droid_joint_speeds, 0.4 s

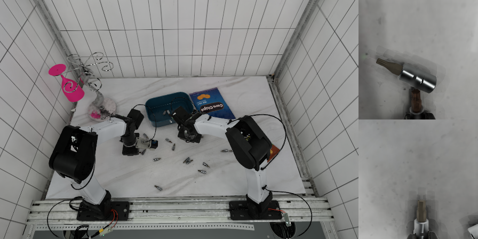R joints 42 114 75 -36 12 58, 334 -50 17, 33 1 -94, -27 -96 -11, 11. L joints -20 97 54 -47 0 69, 256 208 15, 1 0 -100, -100 -1 -1, 11. Camera -175 -3 909, 57 0 -82, 0 -100 -1

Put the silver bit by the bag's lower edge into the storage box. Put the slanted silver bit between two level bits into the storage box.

[-0.01, -0.19, 0.19, -0.30, -0.04, -0.16, 1.00, 0.00, 0.00, 0.01, -0.01, 0.00, 0.00, 1.00]
